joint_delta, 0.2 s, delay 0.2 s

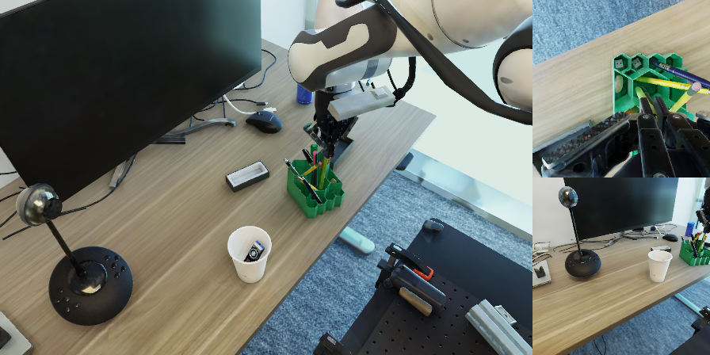R joints -1 33 -18 -102 15 123 -7, 586 -163 156, -14 12 -98, 34 94 7, 9. Camera 232 436 842, 44 -49 -75, -74 -67 0

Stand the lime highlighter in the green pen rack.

R495508506479519540485491
